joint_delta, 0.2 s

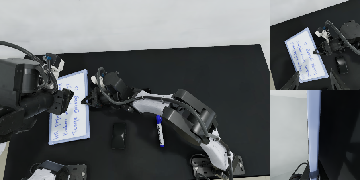R joints 52 133 81 24 -37 72, 278 215 70, -5 93 -36, 2 -36 -93, 10. L joints -19 68 84 -76 0 0, 246 227 288, 49 -16 -86, -32 -95 0, 55. Camera 55 17 807, 34 -2 -94, -5 -100 0

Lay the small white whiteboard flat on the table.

R505506507492479498490 L502497496502504503501
